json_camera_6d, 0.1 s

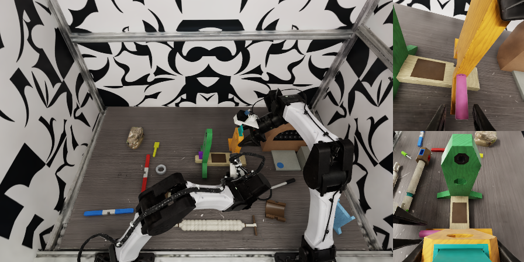R 170 23 881, -75 44 50, -4 -78 63, 68. L 158 154 897, 5 -38 92, 98 -17 -12, 31. Camera 882, 0 -63 -78
{"right": {"position": [0.170, 0.023, 0.881], "rotation": [-0.663, -0.448, -0.600, -0.040, -0.779, 0.626], "gripper": 0.068}, "left": {"position": [0.158, 0.154, 0.897], "rotation": [-0.202, -0.908, -0.368, 0.978, -0.169, -0.120], "gripper": 0.031}}

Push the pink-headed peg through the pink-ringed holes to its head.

{"right": {"position": [0.170, 0.023, 0.881], "rotation": [-0.663, -0.448, -0.600, -0.040, -0.779, 0.626], "gripper": 0.054}, "left": {"position": [0.161, 0.153, 0.905], "rotation": [-0.198, -0.915, -0.351, 0.978, -0.160, -0.135], "gripper": 0.032}}
